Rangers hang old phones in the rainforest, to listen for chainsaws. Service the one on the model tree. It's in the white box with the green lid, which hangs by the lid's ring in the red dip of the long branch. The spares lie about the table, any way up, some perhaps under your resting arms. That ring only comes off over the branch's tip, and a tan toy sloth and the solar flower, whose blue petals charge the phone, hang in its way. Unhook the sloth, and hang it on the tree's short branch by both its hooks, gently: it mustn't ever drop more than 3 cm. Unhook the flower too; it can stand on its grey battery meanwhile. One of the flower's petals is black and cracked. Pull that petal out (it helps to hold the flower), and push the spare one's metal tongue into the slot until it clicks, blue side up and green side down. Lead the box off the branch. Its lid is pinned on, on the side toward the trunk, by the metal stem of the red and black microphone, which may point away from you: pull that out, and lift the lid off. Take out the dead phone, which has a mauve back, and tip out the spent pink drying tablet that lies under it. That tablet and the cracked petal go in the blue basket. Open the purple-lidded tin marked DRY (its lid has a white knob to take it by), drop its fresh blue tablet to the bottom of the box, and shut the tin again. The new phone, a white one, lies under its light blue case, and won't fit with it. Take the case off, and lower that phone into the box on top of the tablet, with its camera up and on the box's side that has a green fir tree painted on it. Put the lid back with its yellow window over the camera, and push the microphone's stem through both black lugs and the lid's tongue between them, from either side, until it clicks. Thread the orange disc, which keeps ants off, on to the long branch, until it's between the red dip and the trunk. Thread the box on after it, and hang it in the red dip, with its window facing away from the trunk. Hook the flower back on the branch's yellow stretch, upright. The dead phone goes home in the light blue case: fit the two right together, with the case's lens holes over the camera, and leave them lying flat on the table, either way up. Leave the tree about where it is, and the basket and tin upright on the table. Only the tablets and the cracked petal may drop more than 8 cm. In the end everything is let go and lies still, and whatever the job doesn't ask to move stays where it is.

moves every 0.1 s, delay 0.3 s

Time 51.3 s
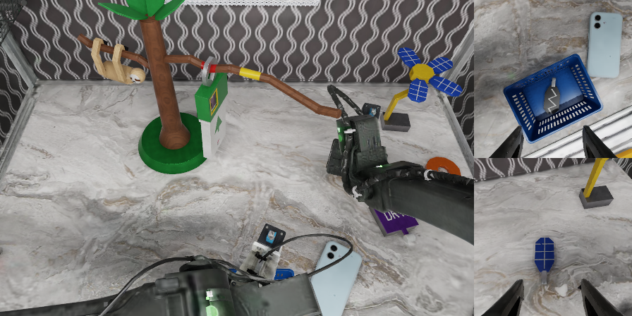C555 R562657363522566572596499471059 L505641285518590539590501457059

R493512497495499502500
R494510497495499502500
R495510498496499502500
R495509498496500502500
R495509498496500502500
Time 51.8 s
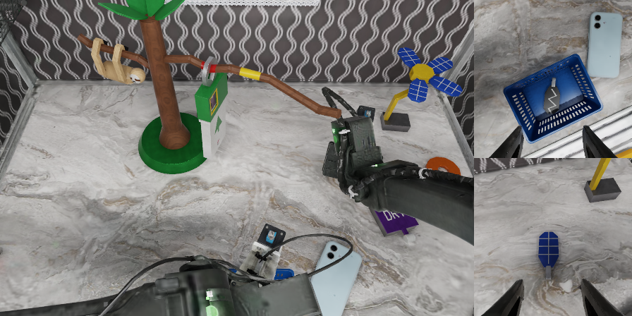C555 R560659363521568570596499472059 L505641285518590539590501457059

R496508499497500501500
R497506498
R499503499
hold
hold
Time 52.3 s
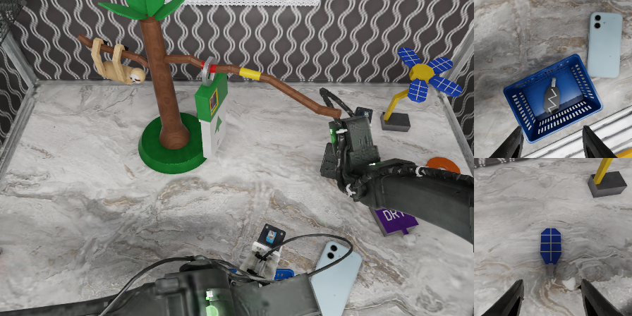C555 R559661363520570568596500472059 L505641285518590539590501457059

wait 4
R503510510
R505518518
R505518518
R506515519
R508508520504499501500
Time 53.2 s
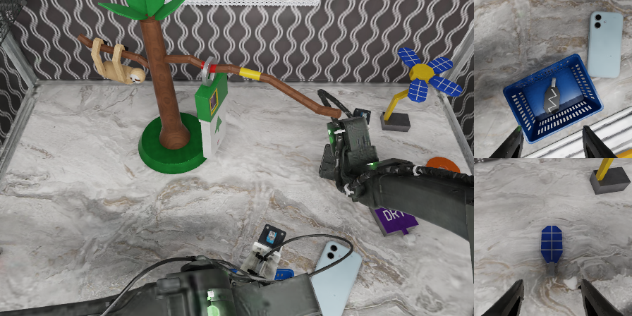C555 R559663363520572567596499472059 L505641285518590539590501457059

R507504523505499501500
R507505520504499500500
R506505516503499500500
R505503514503499500500
R506501511503500500500
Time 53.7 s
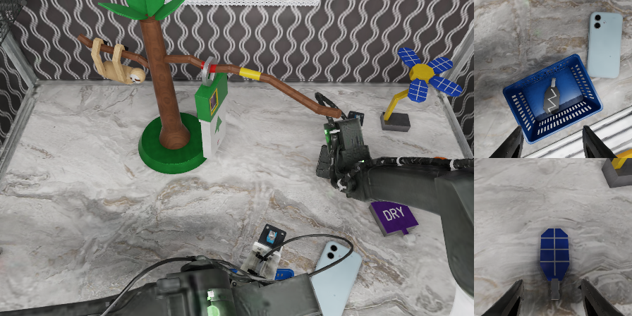C555 R560671369519573566596499473059 L505641285518590539590501457059

R506500511
R506501511
R506502511
R507503511
R507501509
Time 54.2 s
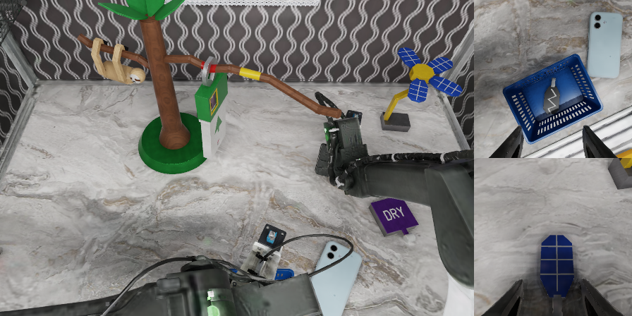C555 R560673372519573566596499473059 L505641285518590539590501457059

R506500506
R506500503
R506500502
R506500503
R506501502
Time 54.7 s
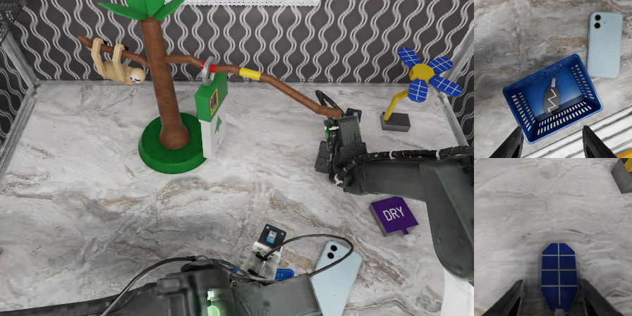C555 R560674374519572567596500473059 L505641285518590539590501457059

R505500502
R503501501
hold
hold
R500501499
R500501498
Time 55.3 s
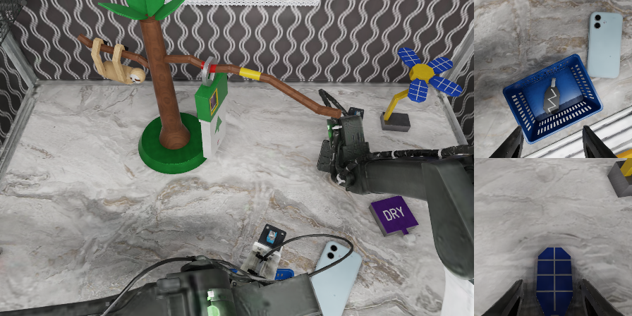C555 R562674375519571568596500473059 L505641285518590539590501457059

R500502498
R500502498
R500501498
R500502498
R500501498
R500501498
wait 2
R500500499500500500460
R500501499500500500460
R500501499499500500460
R501501499499500500465
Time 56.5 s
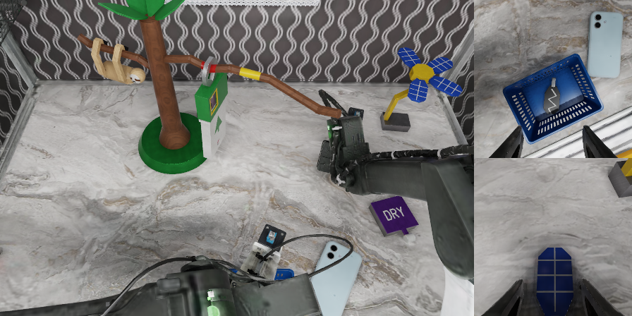C555 R562674375519571568596500473050 L505641285518590539590501457059

R500500499499500500466
R500500499499500500466
R500486498 L504482512498503493481
R500471498500499500490 L507466524495507487481
R496461490503493499490 L511449533493511480489
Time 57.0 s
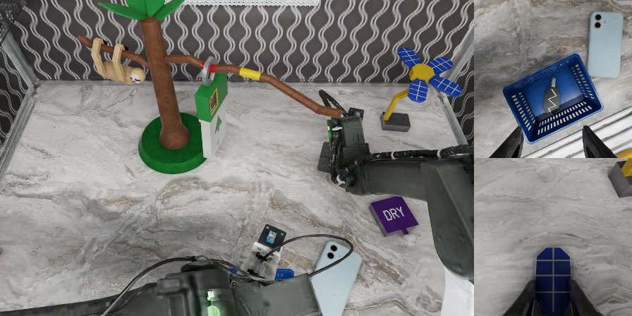C555 R562674375519571568596500473035 L505641285518590539590501457059

R491451486508487499490 L517432537493513474500
R488452484513483499490 L522429530494516472500
R485459487515481499490 L522435523495517474500
R484465493516481499490 L519446516495516478500
R483467495517481499490 L517448516496516479500
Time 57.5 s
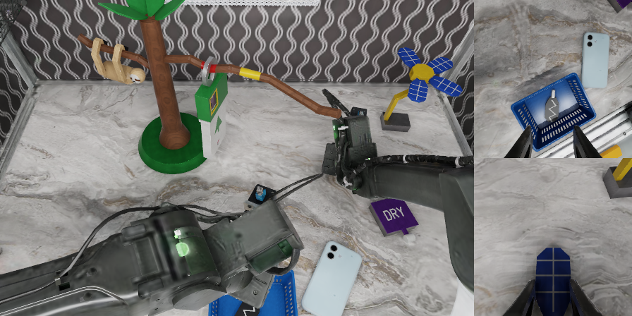C555 R562668369516571568598499479035 L505632296531590531588485455041

R482463496518481500490 L517448517495515479500
R482459497519482501490 L515453517495515481500
R482456497520481501490 L515454516494515481500
R483456496521481501490 L514453515494515481500
R484459495520482500490 L513453514495515481500
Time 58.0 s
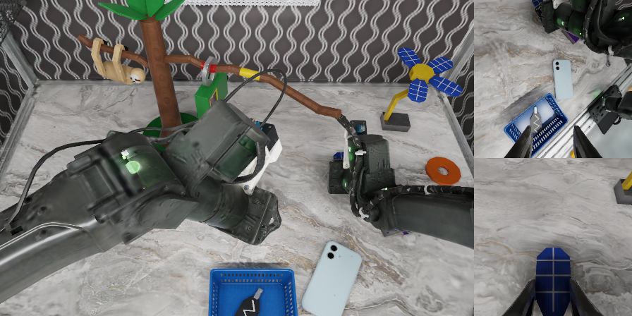C555 R558665360501566575600498500035 L510614307555581521576462447041

R483456492521480500490 L512451513495515480500
R481452489522477500490 L511451512495515480500
R480448485524475500490 L510455509495514482500
R479445483525474500490 L508460506496512484500
R477444482525473500490 L505471498497510488500
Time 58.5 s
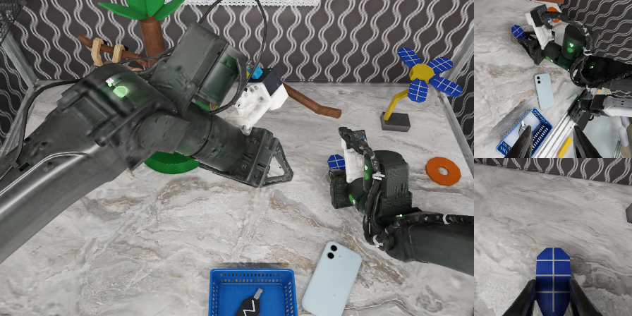C555 R554658353485556582598497521035 L514601318571570509561445443041

R477443480524472499490 L503479493498508491500
R477441478524472499490 L501483492500506493500
R477441476523472499490 L501484495501505494500
R481456481517478499490 L501484496502505494500
R482461479515479499490 L500484497502504494500
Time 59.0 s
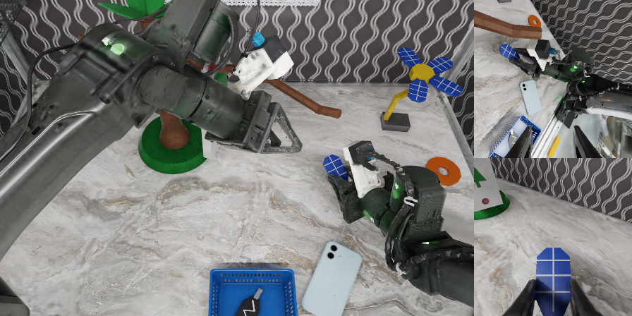C555 R548645345461539583588490546035 L517594322579561500550435443041

R483464476513479498490 L500486498502503495500
R486466479511482498490 L500490499502502497500
R485460477513480498490 L500493499
R484457476513479498490 L500496499
R486459480513481499490
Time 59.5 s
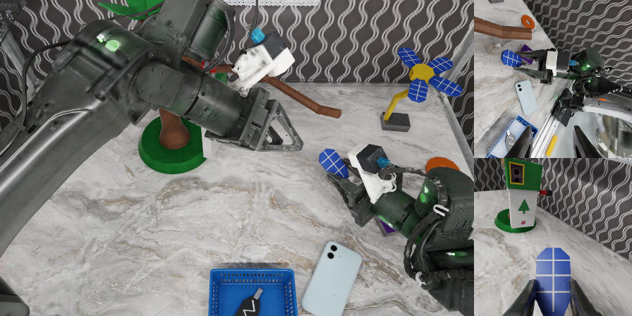C555 R543631337441525577574479564035 L517591321581558497546433441041

R485453478515480499490
R485454477514480499490
R486458478513482499490
R488459479512483499490
R489465481511485499490
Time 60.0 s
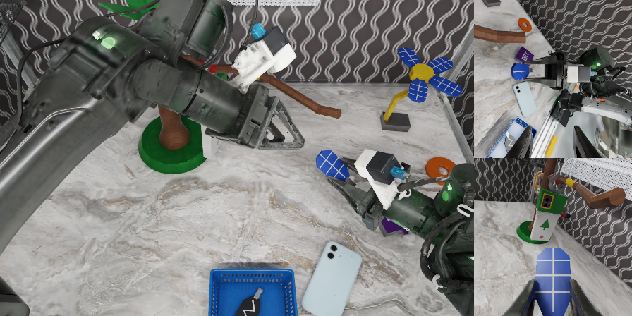C555 R539620330427518565559470575035 L517590321582557497544433440041

R491469483509486499490
R492472485509488499490
R494475487508490499490
R495477488507492499490
R496477489507493500490
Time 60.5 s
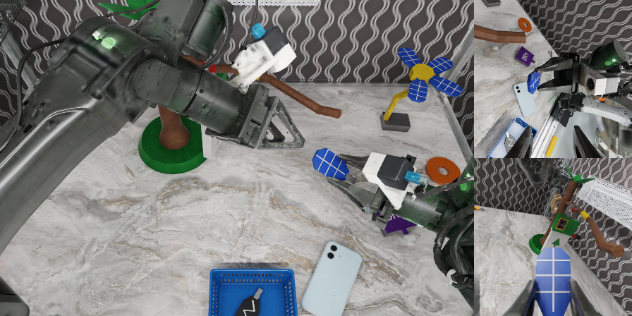C555 R535610324416513553545462580035 L517590321582557497544433440041

R497477490507494500490
R497477491507494500490
R497477491507494500490
R498479492506495500490
R498482494506496500490
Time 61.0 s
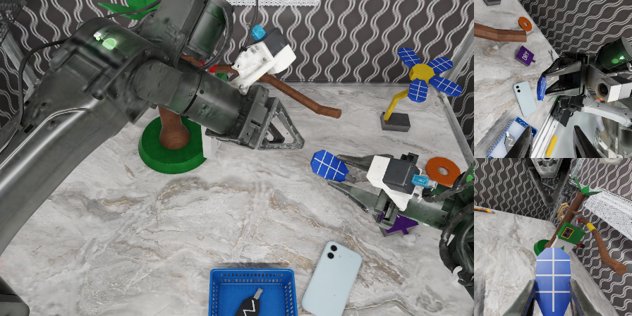C555 R534607321413511547539458582035 L517590321582557497544433440041

R499484495505497500490
R499486496505497500490
R500486497504498500490
R500485497504498501490
R500487498504499501490
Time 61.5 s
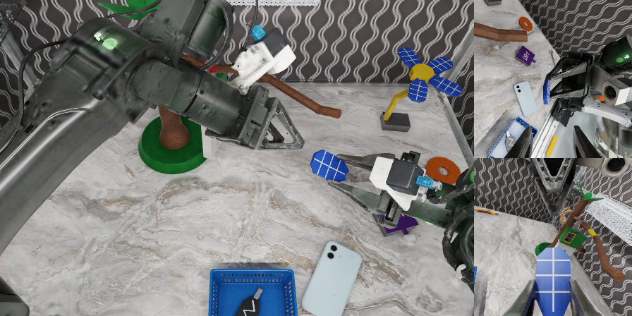C555 R533605320411511544536456582035 L517590321582557497544433440041

R500492498
R500496499
R500497500
R500498501
R500498501
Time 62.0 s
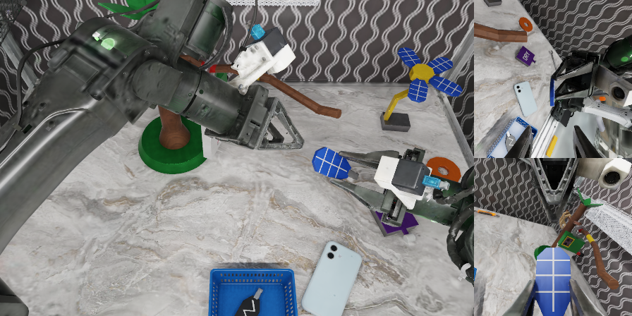C555 R533602319410509543535454582035 L517590321582557497544434440041

hold
hold
hold
hold
hold
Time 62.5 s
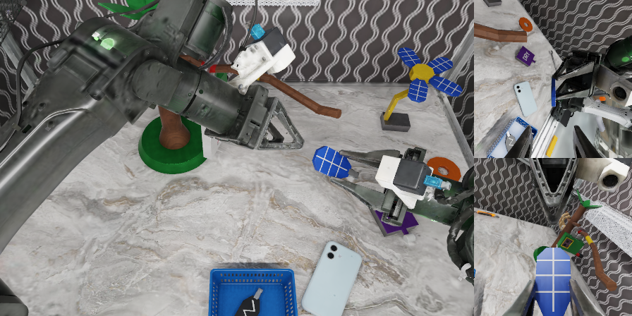C555 R533601319410508543535453581035 L517590321582557497544434440041

L512507500500500499495
L522512500500500499495
L524514500
L525512500
L523513503
L521515505
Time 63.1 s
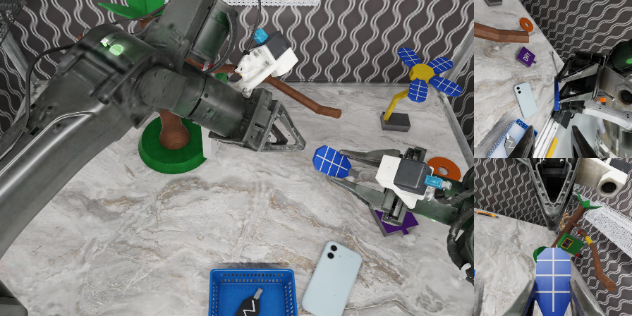C555 R533601319410508543535453581035 L519592321582557498544433440037

L519517505
L516518506
L515520506
L514520506497500502500
L515520505
